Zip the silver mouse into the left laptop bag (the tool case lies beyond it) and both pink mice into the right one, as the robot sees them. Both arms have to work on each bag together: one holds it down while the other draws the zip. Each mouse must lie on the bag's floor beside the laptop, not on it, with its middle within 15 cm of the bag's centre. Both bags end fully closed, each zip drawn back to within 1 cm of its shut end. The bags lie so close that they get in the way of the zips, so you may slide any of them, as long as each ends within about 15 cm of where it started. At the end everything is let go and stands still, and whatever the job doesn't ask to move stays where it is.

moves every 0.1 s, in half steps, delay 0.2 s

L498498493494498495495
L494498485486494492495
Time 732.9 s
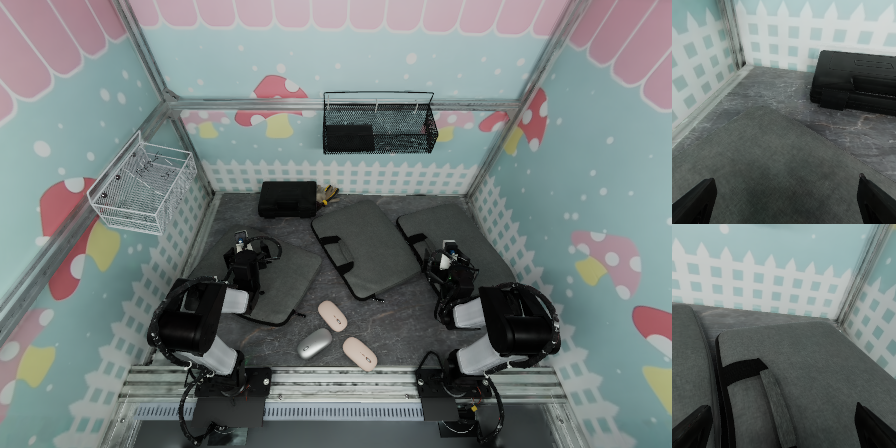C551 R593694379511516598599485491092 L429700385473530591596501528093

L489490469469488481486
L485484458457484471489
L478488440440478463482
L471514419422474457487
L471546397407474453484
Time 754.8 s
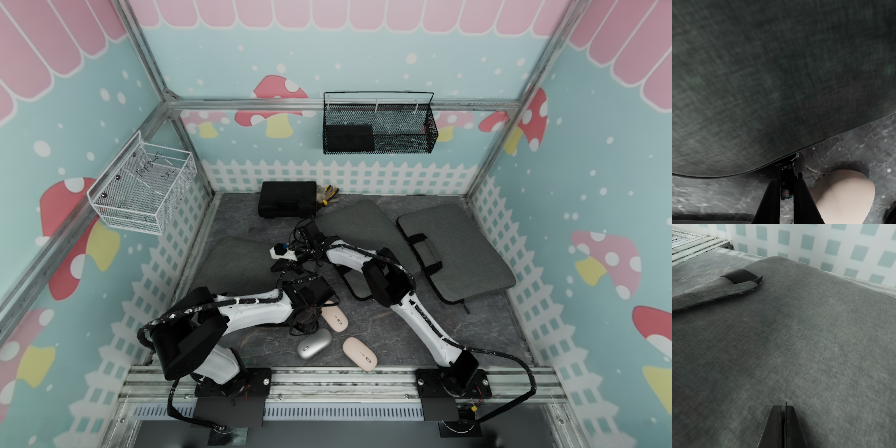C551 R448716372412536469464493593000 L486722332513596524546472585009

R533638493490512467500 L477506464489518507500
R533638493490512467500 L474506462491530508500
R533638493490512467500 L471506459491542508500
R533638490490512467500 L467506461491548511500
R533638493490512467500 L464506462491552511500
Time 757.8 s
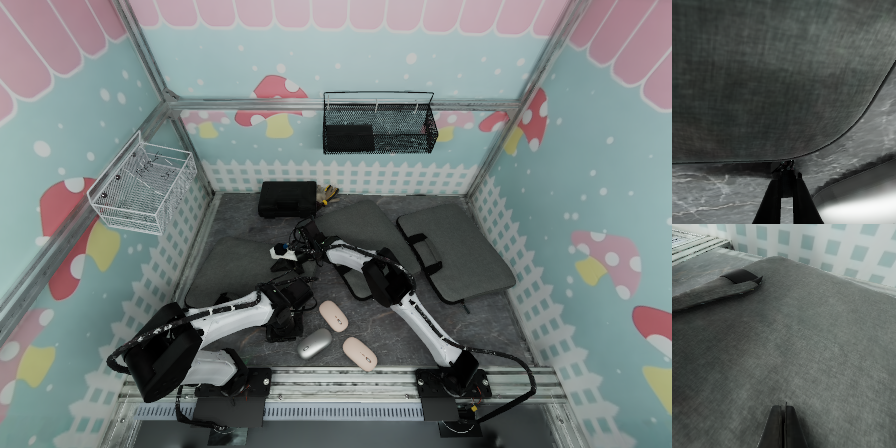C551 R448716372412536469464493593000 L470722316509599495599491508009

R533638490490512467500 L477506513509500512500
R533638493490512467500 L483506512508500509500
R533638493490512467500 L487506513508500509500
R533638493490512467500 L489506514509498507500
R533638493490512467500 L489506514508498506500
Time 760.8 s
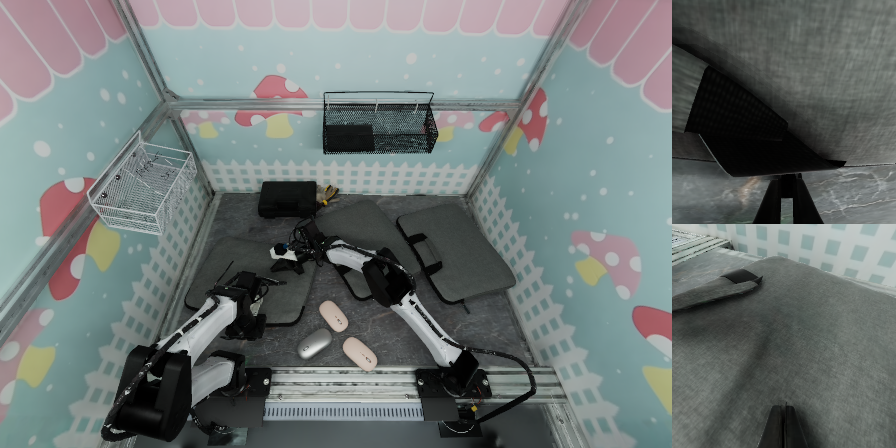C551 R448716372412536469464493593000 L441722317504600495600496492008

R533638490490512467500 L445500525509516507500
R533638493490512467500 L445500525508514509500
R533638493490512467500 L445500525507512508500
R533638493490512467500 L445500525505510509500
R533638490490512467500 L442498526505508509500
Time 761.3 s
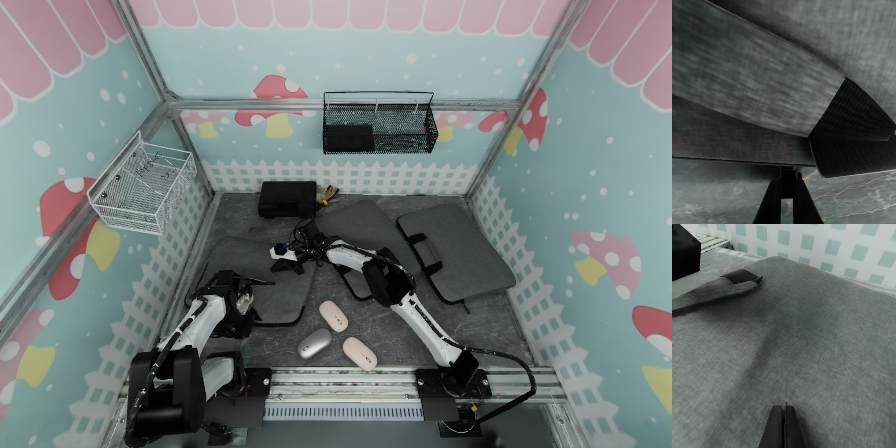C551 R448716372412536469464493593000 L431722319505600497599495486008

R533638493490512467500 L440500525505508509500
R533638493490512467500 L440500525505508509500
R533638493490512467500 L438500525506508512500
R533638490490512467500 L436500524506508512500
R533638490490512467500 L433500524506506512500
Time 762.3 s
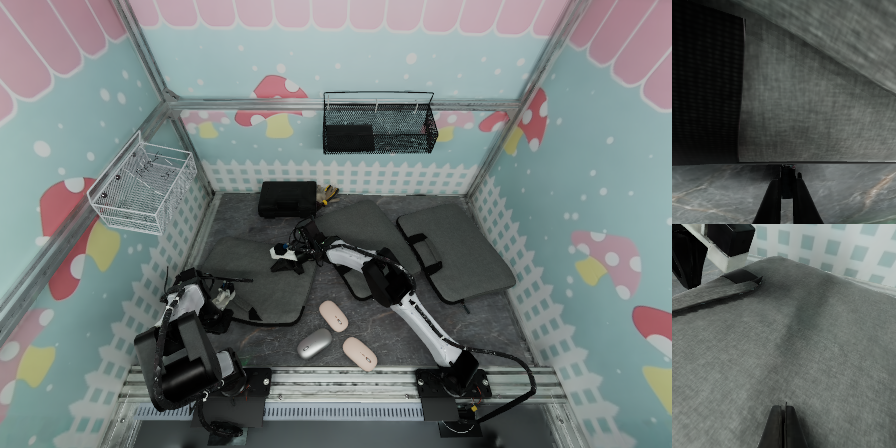C551 R448716372412536469464493593000 L416722322508600498598492482008

R533638493490512467500 L464498517503502515500
R533640490490512467500 L465498516503500515500
R533638490490512467500 L465498516503500515500
R533638493490512467500 L465498516503498515500
R533640493490512467500 L465498516503498515500
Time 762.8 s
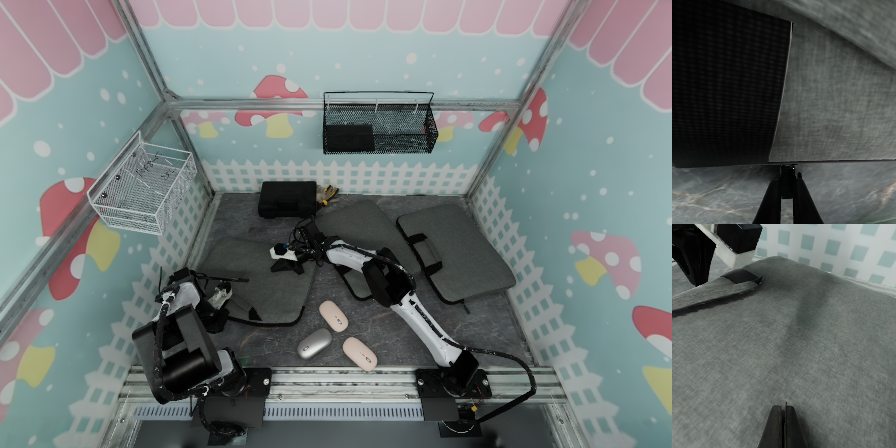C551 R448716372412536469464493593000 L414722322508600498598492479008

R533638493490512467500 L466498517503498515500
R532620492492510471500 L476498512501498511514
R530602491492508474500 L484500508502500507505
R527562488495506484500 L495498506502500501509
R523524487497504490500 L508498509504500495500
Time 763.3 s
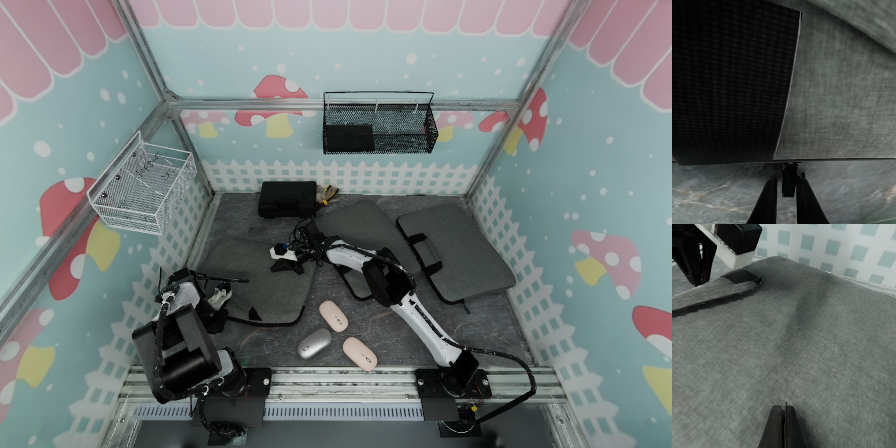C551 R448716372412536469464493593000 L413722322506600496598494479016

R534484479498502493500 L506498512505502496505
R543452470496500495500 L502498517507502498500
R582432457497500488500 L501480521508500499500
R608402452504500485500 L499462524510500500500
R642396458513500477500 L501424531516492502500
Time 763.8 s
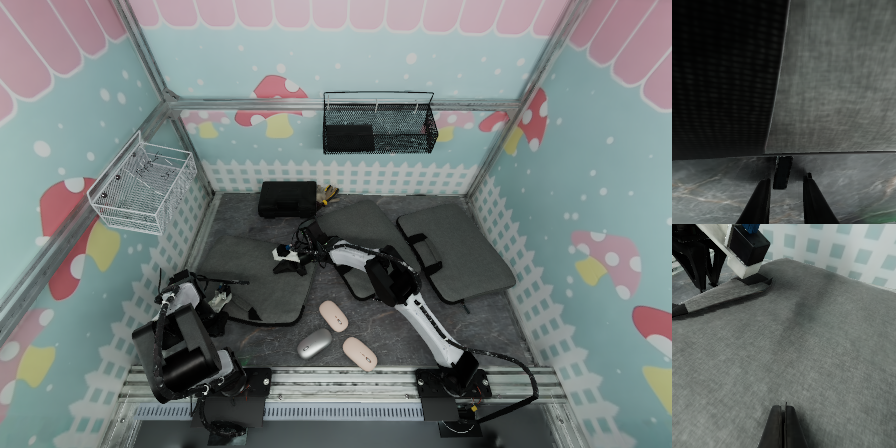C551 R454714367413538467463496593000 L414723319507599492598492480022

R658404466521500470500 L502390542521482506500
R674438463522498462500 L514398554529456512507
R684472453517498452500 L531424555531436512507
R684494433514496443514 L541460552531420512509
R684496417516494437508 L536474558536408513506
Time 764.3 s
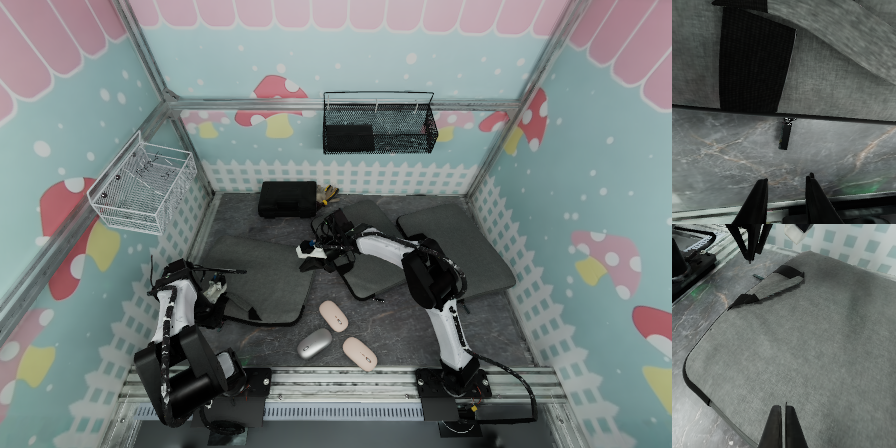C551 R479697361419551471463495593000 L415709323502600500599498488027

R632504380520490432527 L530484562538400517508
R584512350524488430520 L524486570542396518506
R515528337522488436539 L520482579548394520509
R472538341520492442527 L517478582551390522506
R456542374521500450534 L517478579552396521507
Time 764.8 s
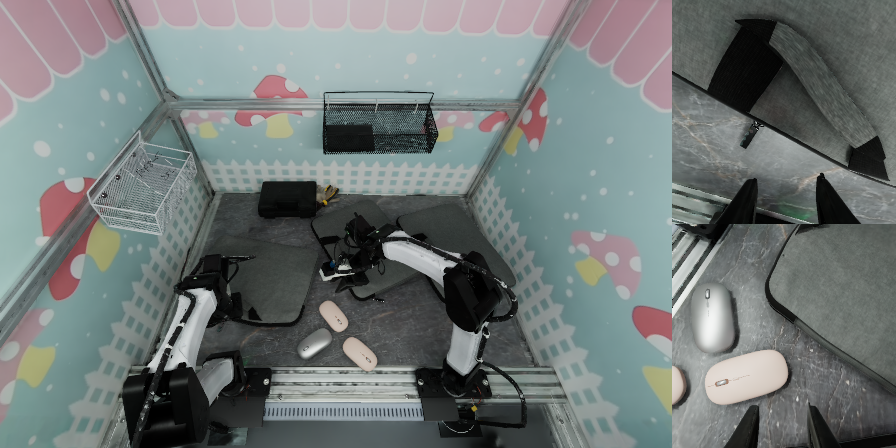C551 R502696342444579475457498590035 L425707327490599510594507532040

R456542400522508456521 L515478575551402519500
R477546449517514468512 L510472571550420514500
R491548485513516480500 L507468569547436508500
R507532513509516489500 L505468559540456504500
R511518519508512493500 L503472551532472502500
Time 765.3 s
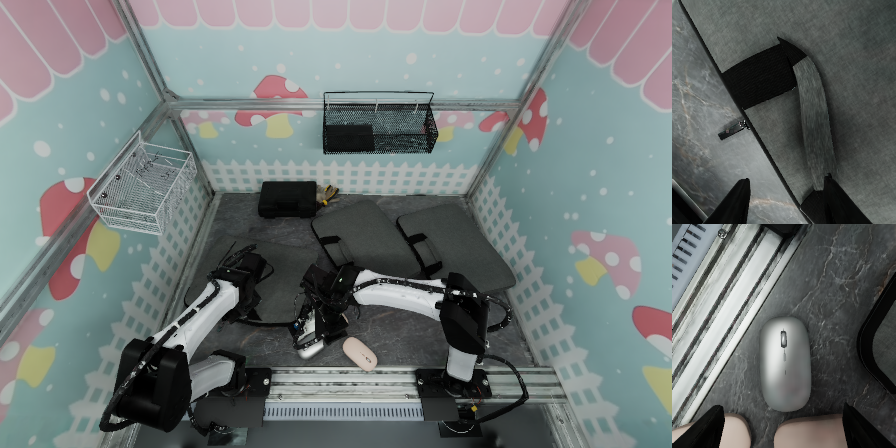C551 R490705313470593479448503586076 L430708334467593515564510576048

R510512513506508495500 L506474545526486500500
R513510510505506496500 L508476545523492500500
R511510509504506495500 L510476543521496499500
R512510507504504495500 L510478543521496499500
R511506506 L507482536517498498500
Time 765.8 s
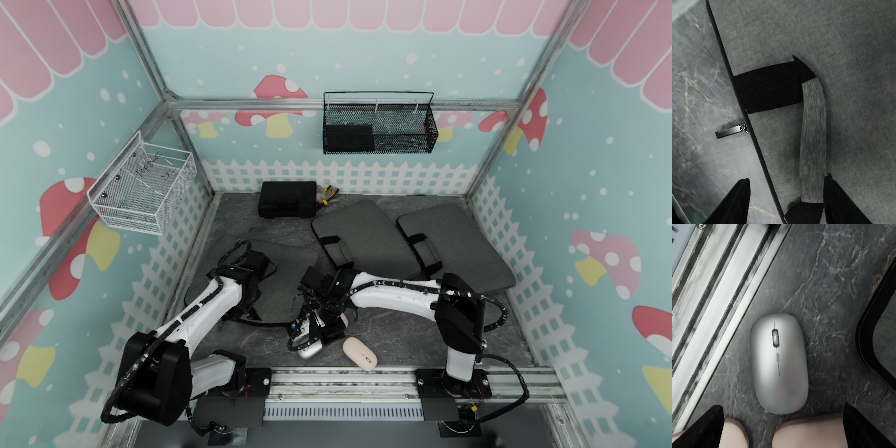C551 R490706315470594482452502588076 L429707336464592517555507583048

R509504505 L506490522511498499500
R506500502 L503496512
L502498504
hold
R500496500
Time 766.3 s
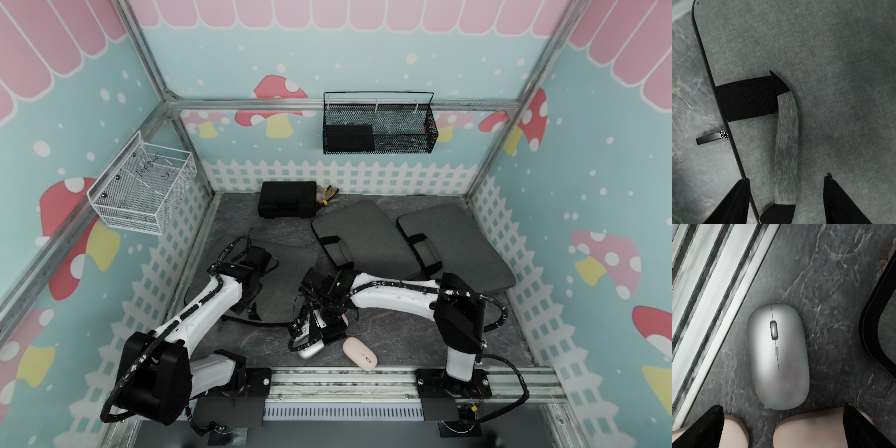C551 R492708316472595483453502588076 L430704340464590523554500584048

R500496500
R500496500
R498496499
R498494499
R498496499
R498496499
R498496499
R498496499
R498496499
R498496499
R498496499
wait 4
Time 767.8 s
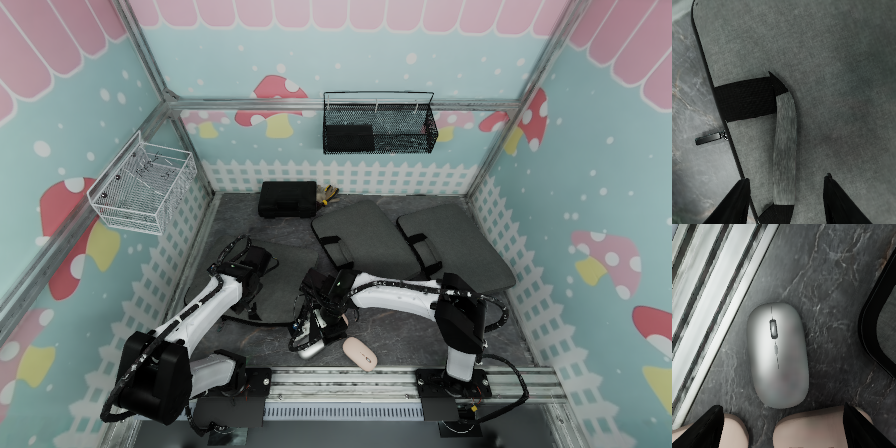C551 R492707316472595484453501588076 L430704340464590523554500584048

R497512498499494502500 L491514505500502500500
R495524496499486502500 L481528511
R492542494500480500500 L476544514
R492558491498474499500 L473556515497504500500
R490570487497478498500 L479558514498506499500
R491574485495484496500 L485552516500506497500
R488566486495490496500 L493544515502506497500
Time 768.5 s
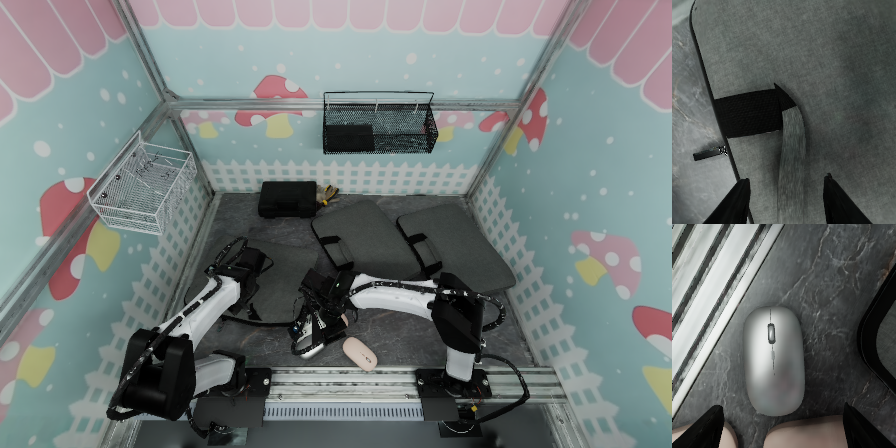C551 R491710316471594483447499585076 L426709341463590522553501585048

R485560486497492498500 L496540515501506496500
R485556483497494498500 L498530509
R491554483495494496500 L499524504
R494544488495496496500 L502518501
R497534490495498496500 L502518497
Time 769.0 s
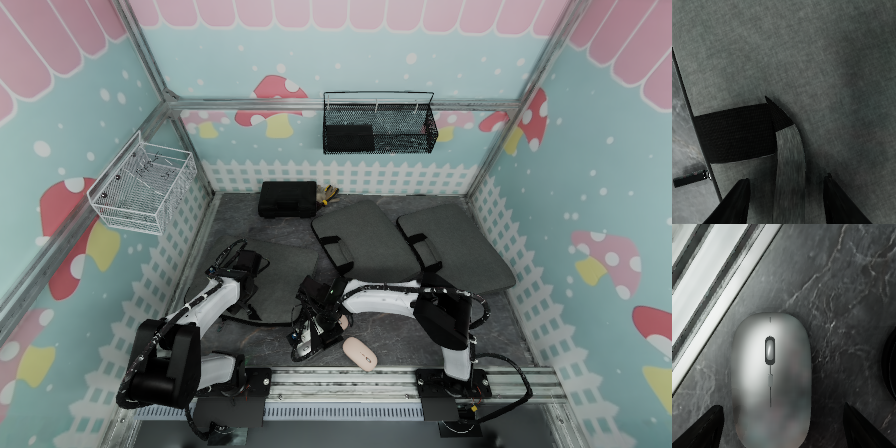C551 R488719315472594482443499582076 L424714344463590524555500583048

R500528490495498496500 L501518493497500498495
R503528490494498495500 L501520493497500498495
R504528488495498494500 L499516494497500498491
R504526488495498494500 L501510498498500499491
R506524489495498494500 L503506500500500497491
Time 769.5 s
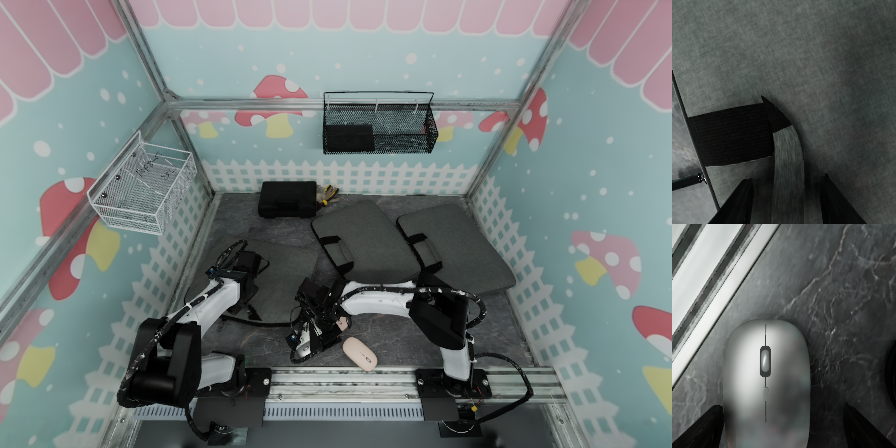C551 R488720315471594482443498582076 L424715344464590524556500583043

R503514492 L503506500501500498491
R501506496 L503504500500500500491
L503502500498500499491
L502502497498500499491
L502500497498500499491
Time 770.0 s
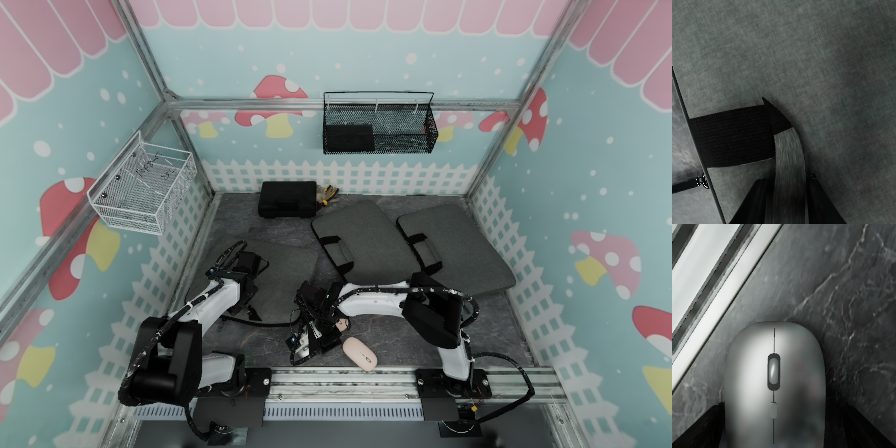C551 R488724314474594480442501582076 L424716344464590524556500583024

L502500497498500499491
L502500497498500499491
L501500496498500499491
L500500497498500499492
L501500498500500500495
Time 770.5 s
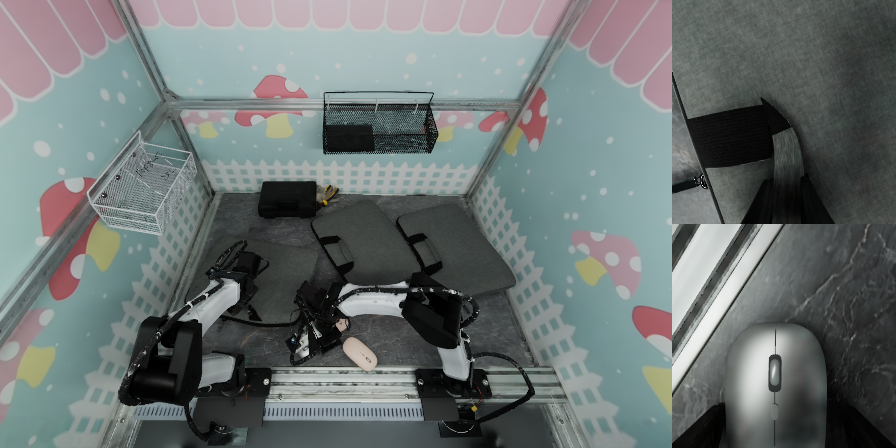C551 R488724314474594480442501582076 L424716344464590524556500583017

L501500498500500500495
R500498500500500500495 L501500498500500500506
R500498500502500501495
R500498500502500501491
R500498500502500501491
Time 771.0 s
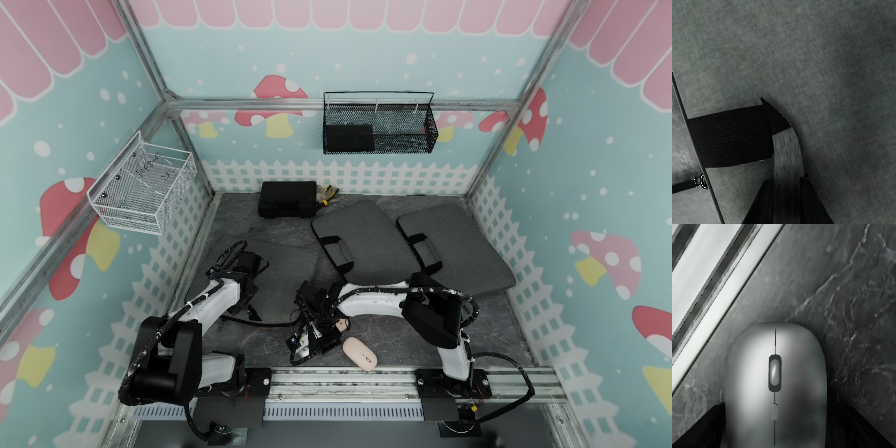C551 R488724314474594480442502581072 L424716344464590524556500583017

R502498501500500500491
R502498501500500500491
R502498501500500500491
R500498503500500500491
R500498503502500501491
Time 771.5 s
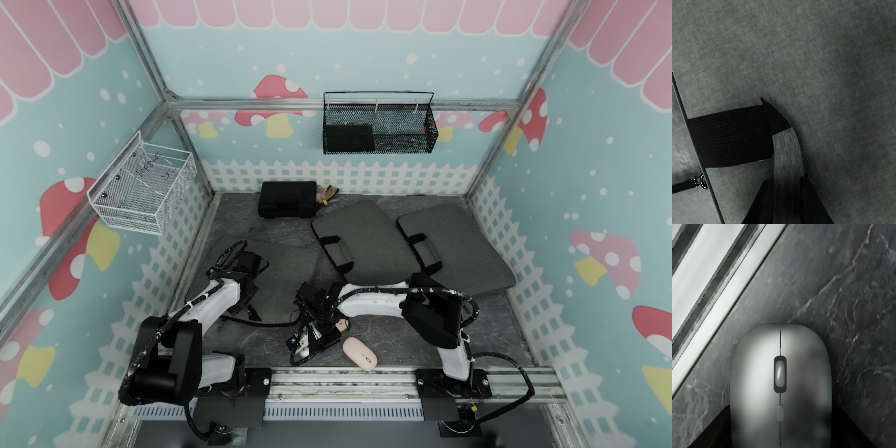C551 R488724313474594479442502581059 L424716344464590524556500583017

R500498503502500501495
R500498503500500500495
R500498503500500500495
R499498502500500500506
R500498500
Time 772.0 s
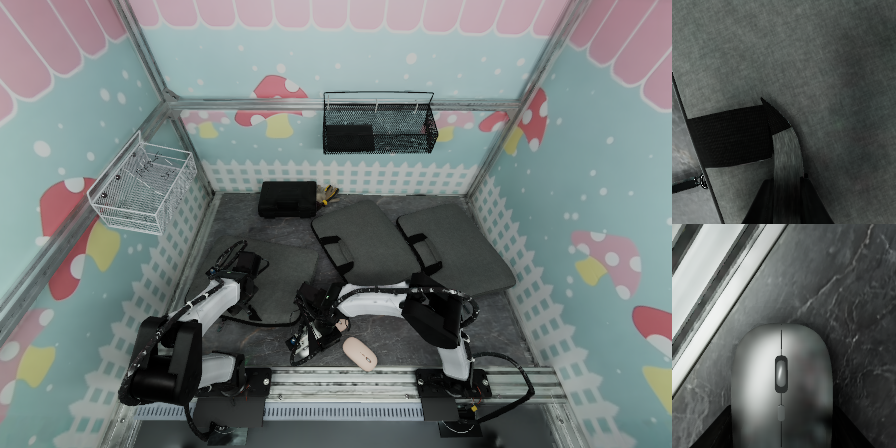C551 R488724313474594479442502581057 L424716344464590524556500583017

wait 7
L500484500497500500500
L500468503494500501500
L501442506490500503500
L501422511488500503500
L502410520488500503500
L500406526489502504500
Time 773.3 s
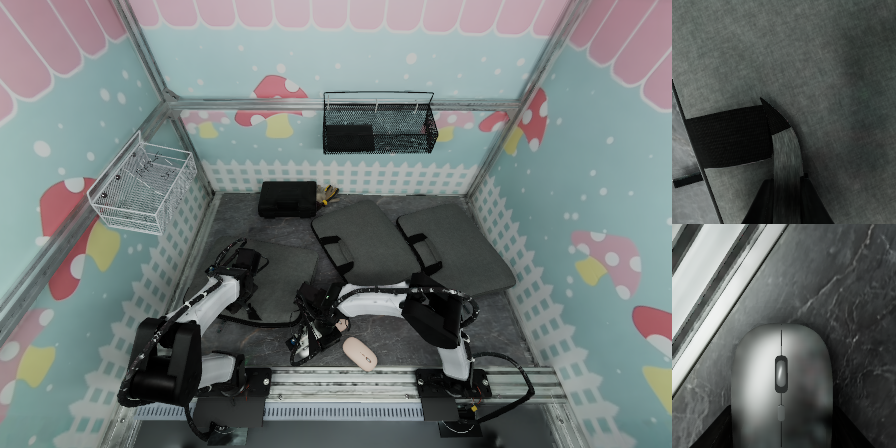C551 R488724313474594479442502581057 L424712343465591521555503583017

L500406533491502505500
L502402540492502507500
L502404547497502508500
L502406552499502507500
L503414555502502507500
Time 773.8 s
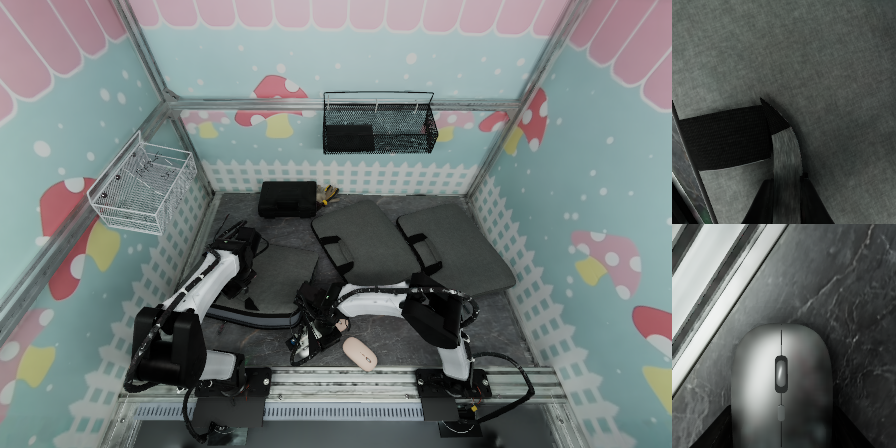C551 R488724313474594479442502581057 L425698345464593507555515582017

L504420556505502506500
L504430554506502505500
L502436552509502505500
L503450545512502504500
L500464538515502504500
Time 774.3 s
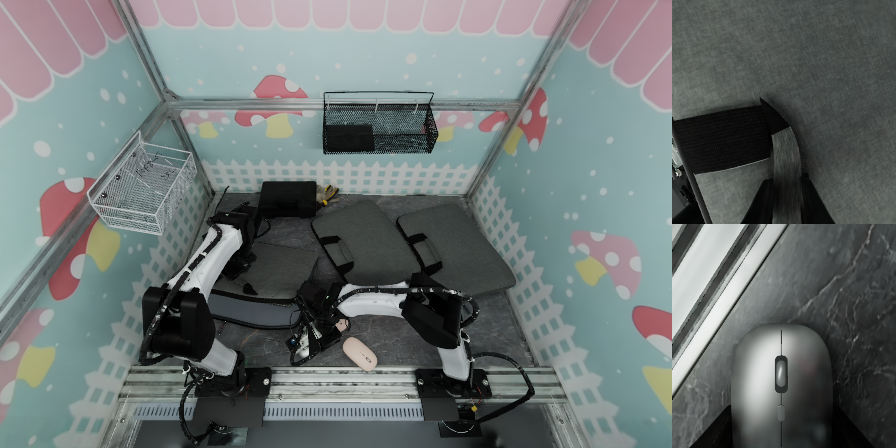C551 R488724313474594479442502581057 L426686351463593499555524580018

L499470534516502505500
L497470533516502505500
R499480502 L497470533516502505528
R500460500 L496470535516502505528
R491426505508510503500 L497476530515502507517
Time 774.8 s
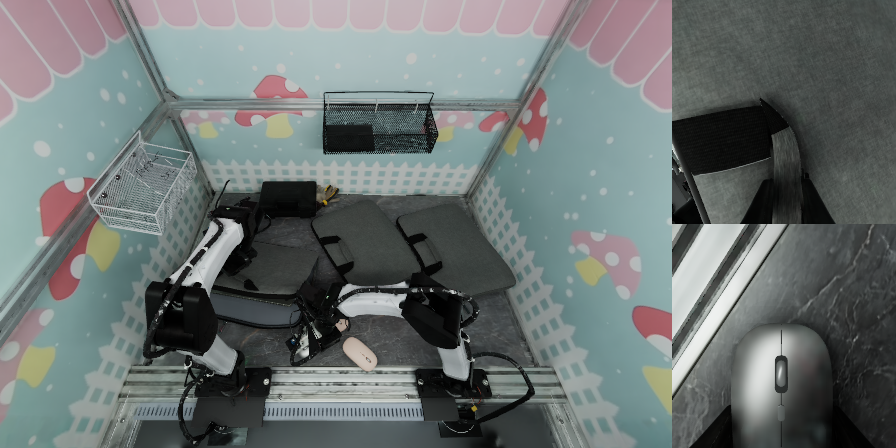C551 R488724313474594479442502581057 L426685352463593498555523580023

R484398511514520505500 L493492512505502506500
R469412524527544508500 L499488502
R459440534535564507500 L507474498
R455482541542580505500 L506468467502514491500
R447500555547590508500 L500474432502526481500
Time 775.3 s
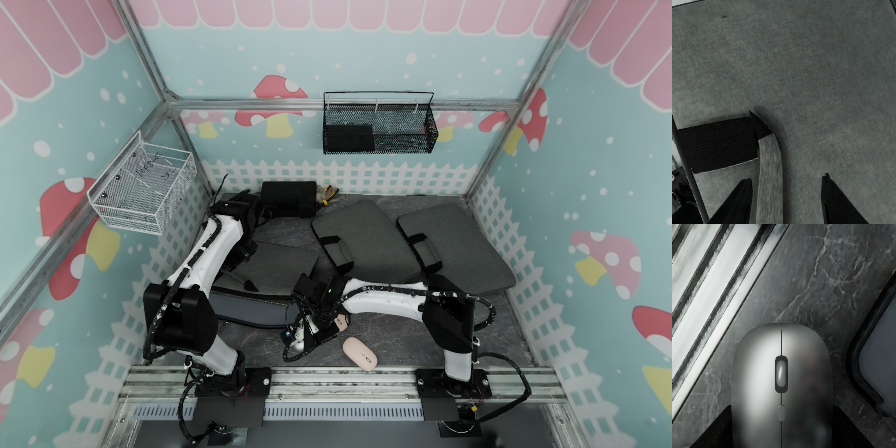C551 R485710315469594488450494586057 L427680357462592507555517581045

R432502568550596514500 L483496385502544468500
R421506575553596516500 L475512364506558457500
R408514573545580514500 L454534373494570452495
R404518567536564513500 L444546396483582454495
R420514557525544510500 L436552435471586462491
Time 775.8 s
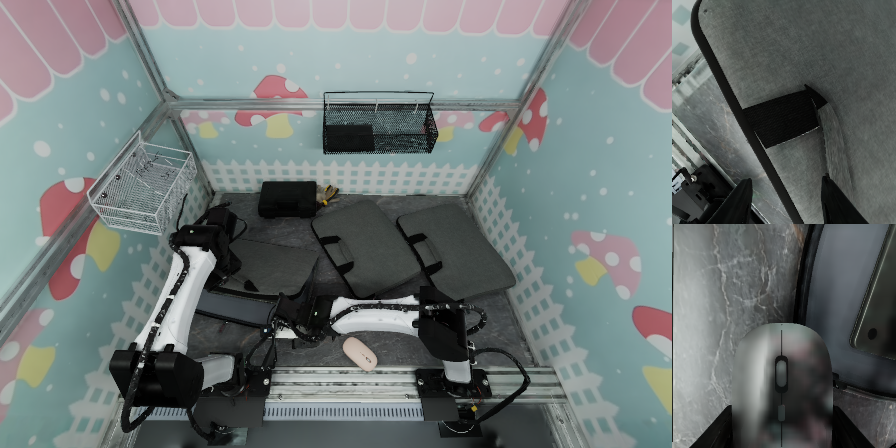C551 R475709319471592526492471595057 L421676338475595516567505574045

R440514545518530504500 L439556455462588468493
R473514528513518500500 L455546473468578475494
R491514518510512497500 L472530483479564481500
R503516512510510497500 L494508495494544488500
R501514511508508499500 L503500500500528490500
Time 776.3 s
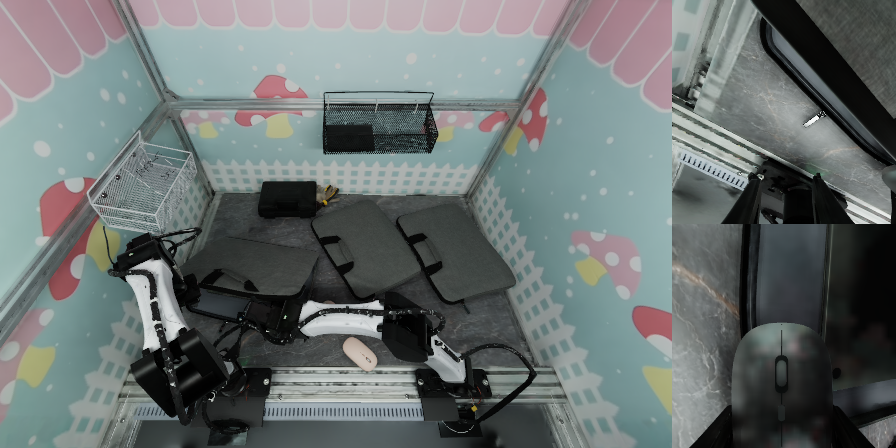C551 R460710326473587540513462592057 L403685324497600498590504544033

R499514512508508499500 L508500503502516491500
R499514512508506499500 L509502502502510491500
R497514510507506501500 L509502502502506491500
R495510506 L509502502502504491500
R495502504 L508500503502502491500
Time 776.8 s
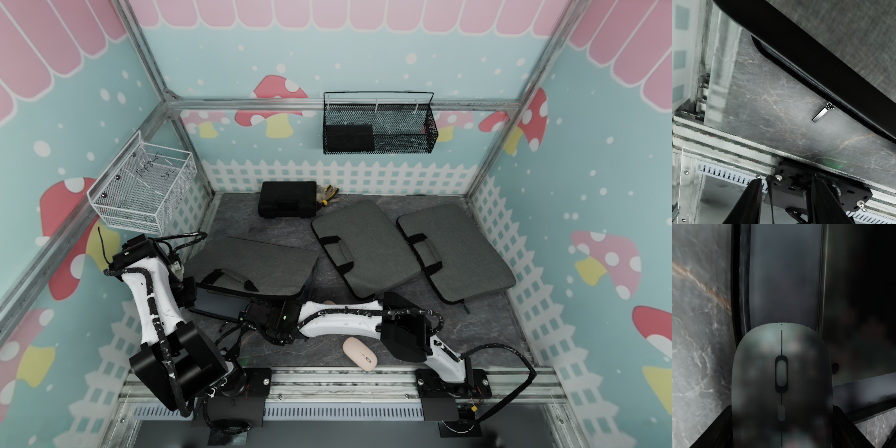C551 R461711327476587543514459590057 L403685323497600498594503534033

R496498502 L508500503502500494500
L506500502
hold
hold
R503502500
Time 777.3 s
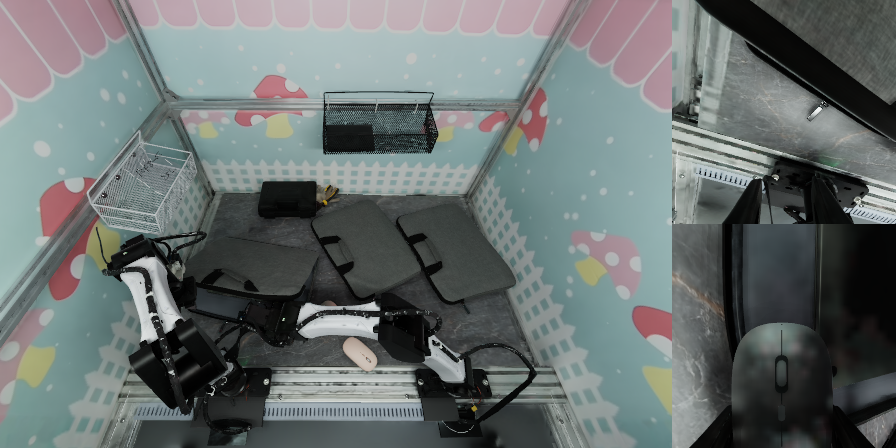C551 R460711328475586545516458589057 L404685324501600499595500533033

R503502500
R503502500
hold
hold
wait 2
R488504506
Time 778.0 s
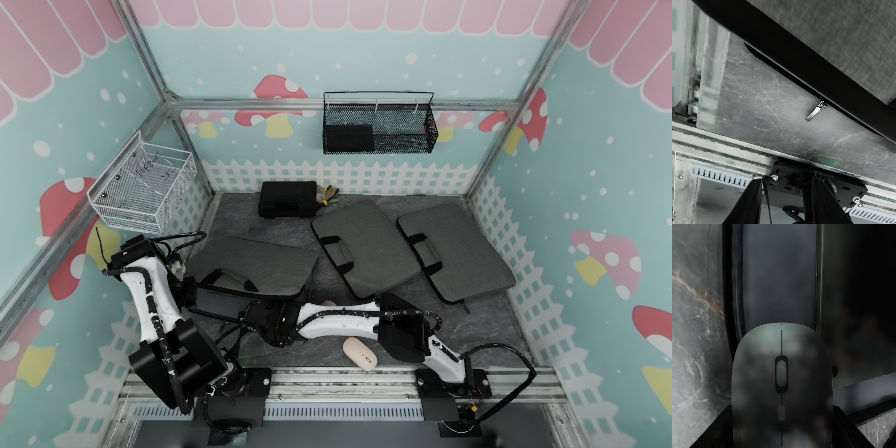C551 R461712328475586545516458589057 L404685324501600499595499533033

R474506510
R451510520
R436512526
R437516529
R447518532
R470524535498500493500
R487530533496498492500
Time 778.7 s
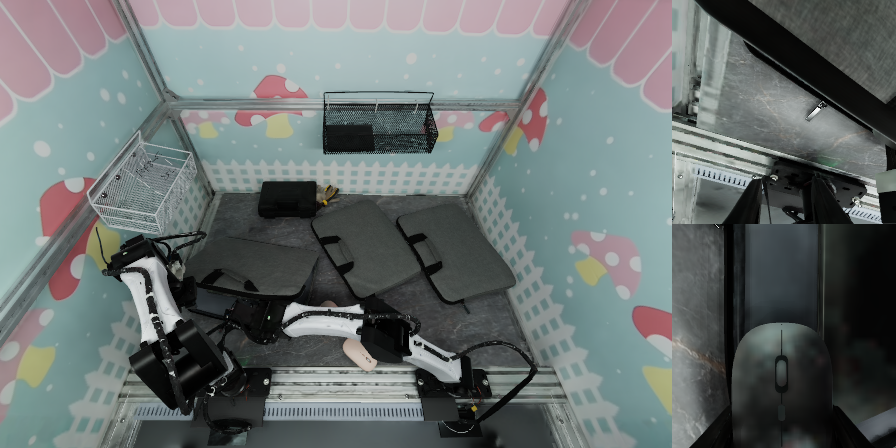C551 R447714332472585546518458589057 L404685324501600499594500533033

R502532524496498492500
R503530515498498493500
R501518506
R497508500
R497508500498496499514
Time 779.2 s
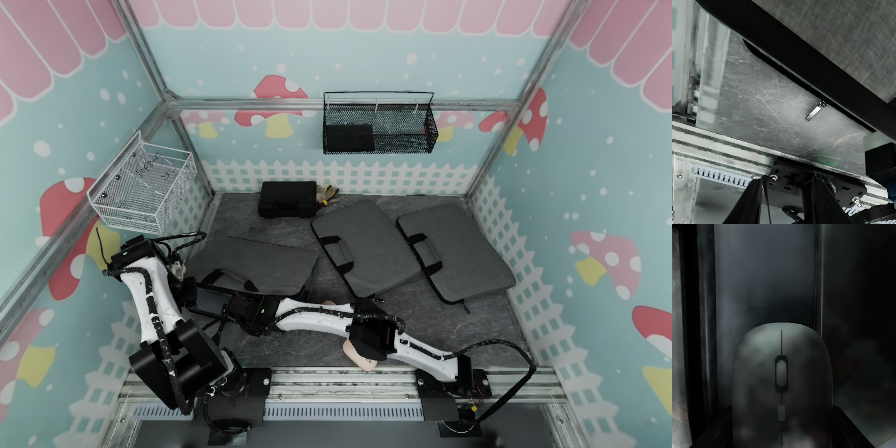C551 R446719336475585546517458589057 L404685324501600499594499533033

R497508500498496499511
R497510500496496499507
R501514496494496498500
R501512496494498498500
R501512496
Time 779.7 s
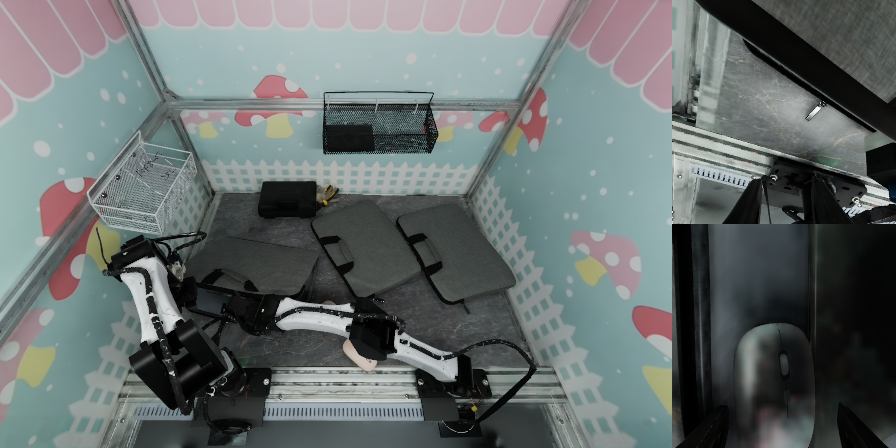C551 R445719337475585547517456588069 L404685324501600499594499533033

R501512496
R504510498
R506498495
R509486492
R514474485
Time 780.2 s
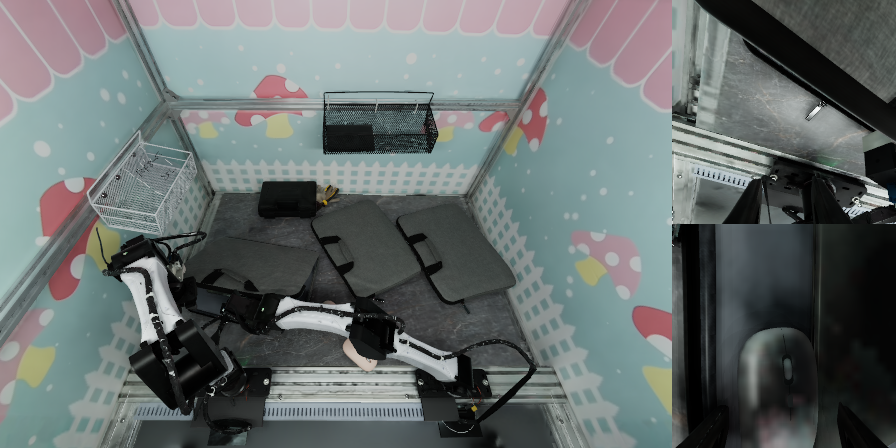C551 R445719337474585545516458589069 L404685324501600499594499533033

R520460480
R538456474
R557454463
R574450451
R572448447504502505500
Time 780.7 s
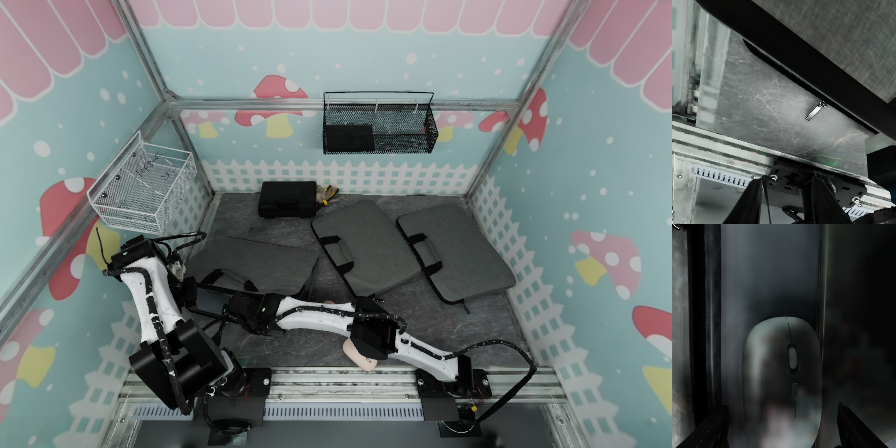C551 R450719335477587544515459590069 L404685324501600499594499533033

R555450446504500508500
R535454451503498510500
R503448480505502516500
R490438500505504519500
R485438506505506519500
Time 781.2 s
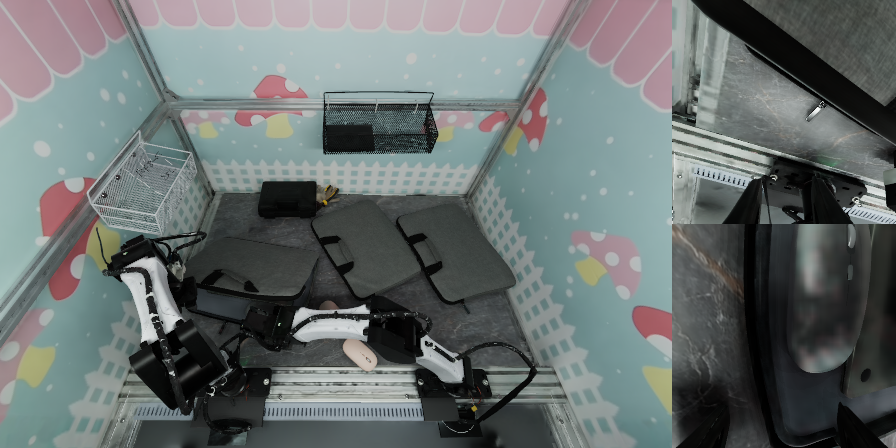C551 R463720325482589542510459591069 L404685324501600499594499533033

R487438507506504518500
R488438506506504518500
R489438507506504518500
R489444507506504515500
R494460508506504512500
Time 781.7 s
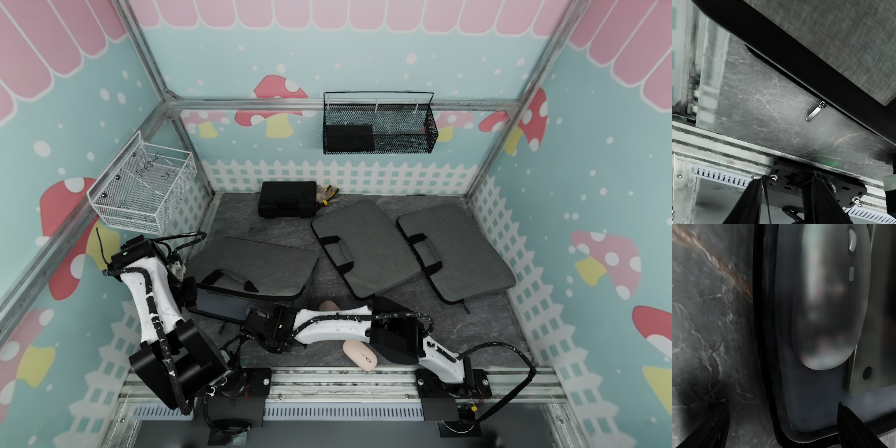C551 R462717324479588542512460591069 L404685324501600499594499533033

R497482508504502505500
R501498506
R503506502
R504506501
R503506500
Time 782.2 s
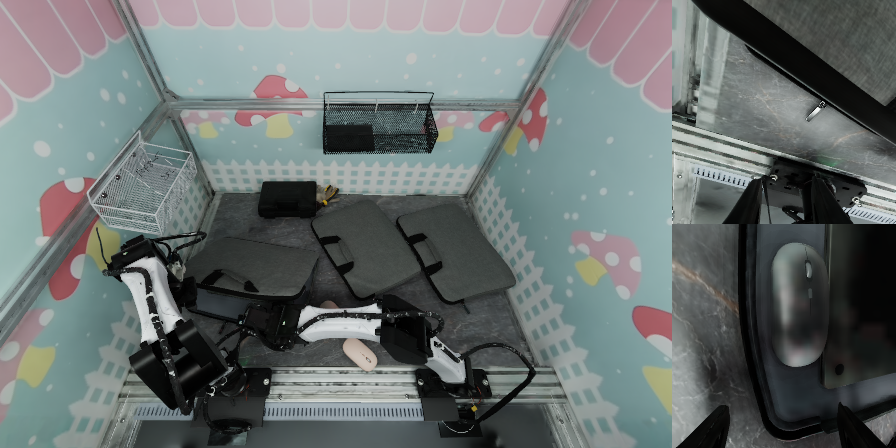C551 R461711325474586544516459590069 L404685324501600499594499533033

R503506500
R503506500
R503506500
R503506500
R503506500
R501506498
R501504498
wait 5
R518500496501500498495 L506492502502510501500
R535494491501500498495 L515486504503518502500
R574480487500500500491 L533468506506538505500
R595446483501500508491 L551454509508554506500
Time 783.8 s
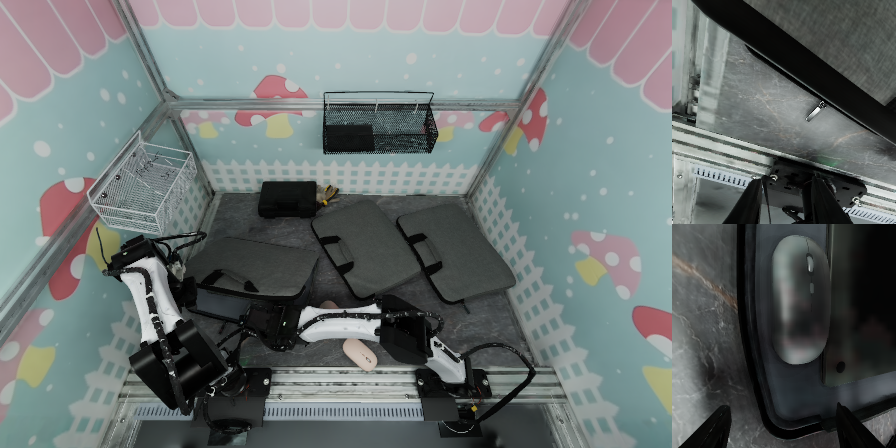C551 R465715325478587544514459590064 L404685324500600499595500531033

R608420498489486527491 L566444539517566508500
R607412515478470541491 L573442572523570510500
R586426536463454550491 L570462605524562508500
R557438550456442557491 L564480626525550507500
R526448545452428562491 L537522602504528501500
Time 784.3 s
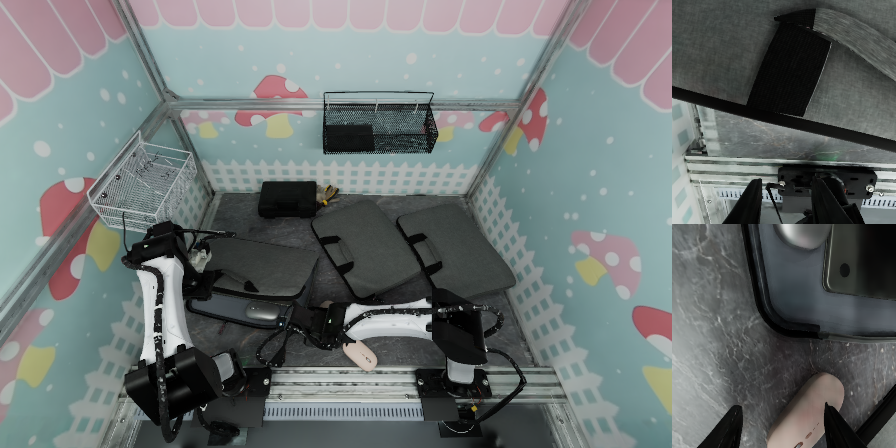C551 R494707326471590533511468594048 L418676332497599510599504490033

R517456534451418563491 L518554575487514497500
R487454546454418568491 L499572537478502496500
R463452560456420572491 L496580515478500496500
R420460577467436568491 L495582491487500497500
R396464584475454564491 L494584482493500499500
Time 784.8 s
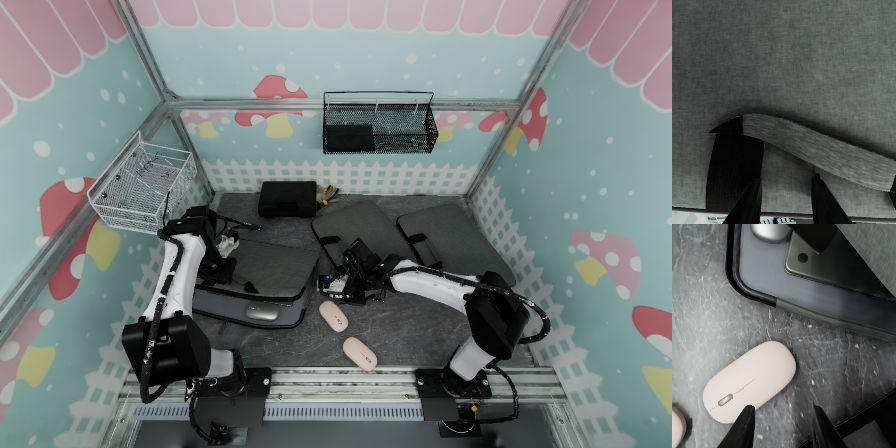C551 R502702346439579495487496599031 L423686344500600502597501476033

R385466583480470558491 L491582485
R380466589481478556491 L489576494509500502500
R393468592482484549491 L489568504512502501500
R406472591482490546492 L488564509512502501500
R433474567482492536493 L489556514512502501500
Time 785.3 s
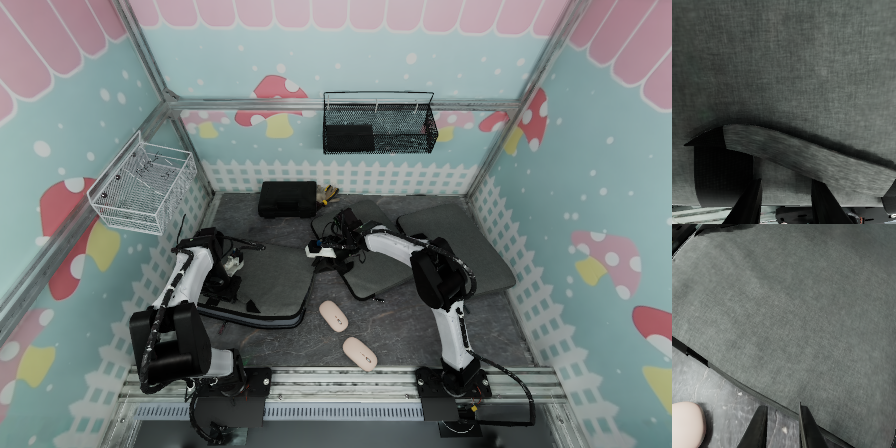C551 R483702367422559478471499596016 L423703336501600493597498477033

R453476544483494528495 L490554513512502501500
R462482513485494519495 L492546514510502500500
R460486496487494513495 L493542512509502502500
R437498484487494510500 L493526515507502501500
R414508481490494510500 L495516514
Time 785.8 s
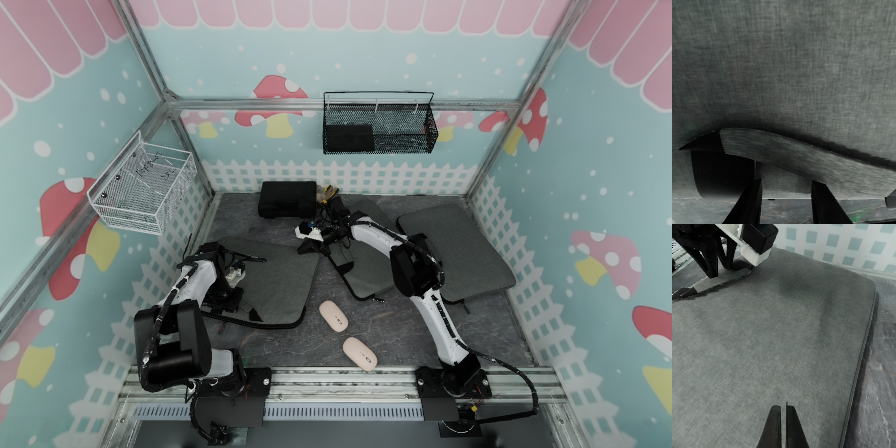C551 R472701381414545475471498596000 L422714335500600496597499477033

R394514473491494508500 L495496514
R391518471492494507500 L497482510
R415512482494498505506 L481468492
R441508495 L466456476
R469504501 L451458452
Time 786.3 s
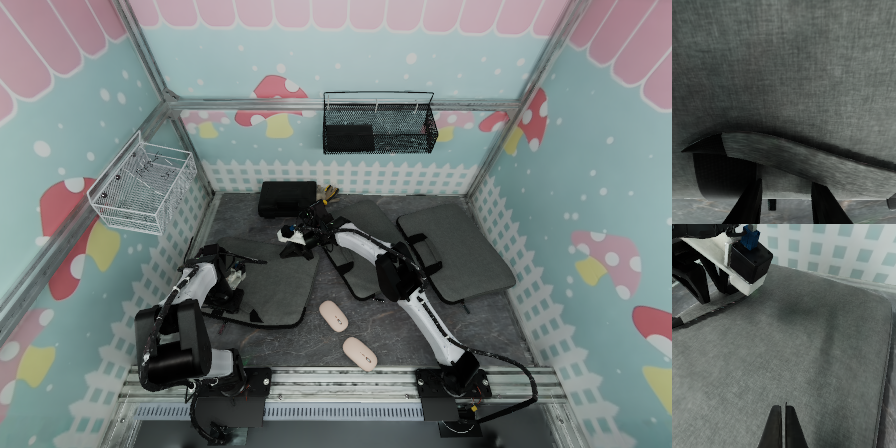C551 R453704377414541470467500595000 L422715335500600497597499477033

R485500506 L450468438
R495502504 L461482442497508498500
R497502500 L477494452495512496500
R497504500 L495500468494514495500
R497504500 L501502483495510496500
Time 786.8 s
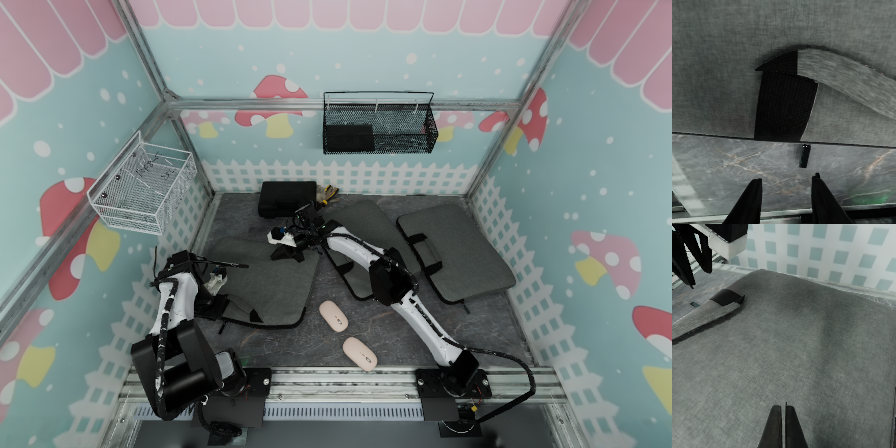C551 R449704376414541471468501595000 L411709326499600501598501481033

R497502500 L505500491497508498500
L503500492497504498500
R498496499 L503500492
R498492499 L503500492
R498492499 L504500495
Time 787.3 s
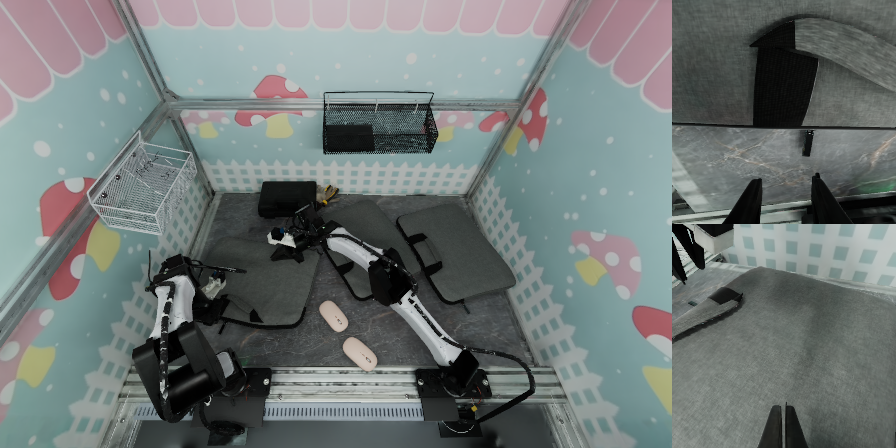C551 R449705377414541471469502595000 L411709325499600499597500477033

R498494499
hold
hold
hold
hold
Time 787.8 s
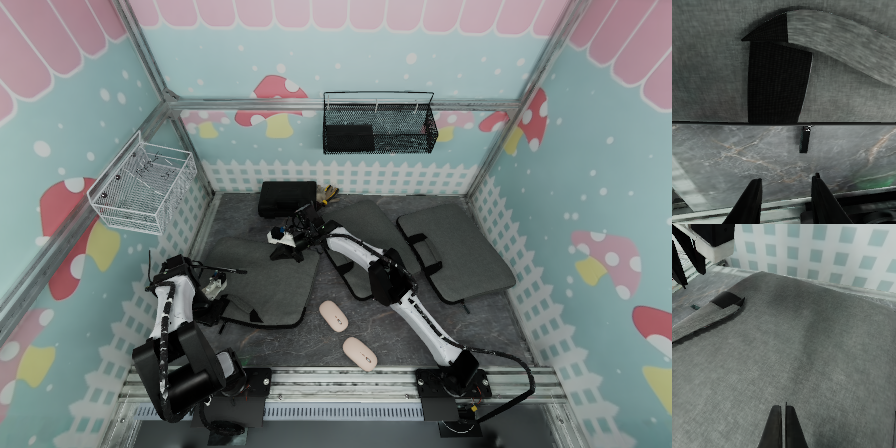C551 R449704376413540470468502595000 L412709324500600498597500476033

hold
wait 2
R492514491 L507512498
R484528482 L516522495500498500500
R472548471 L525534491500496500500
R466562466 L525536497504494501500
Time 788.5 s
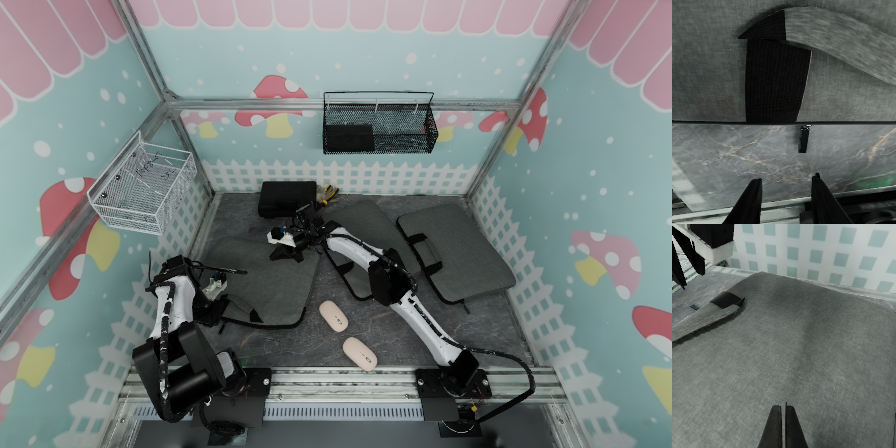C551 R449704377413539470468501595000 L412710323501600497597499476033

R465560467 L516536505508494503500
R473564476 L509534512508494503500
R489576489505504494500 L501534518509494505500
R501584496505506491500 L497534520508496503500
R508596493505506486500 L496534518508496503500
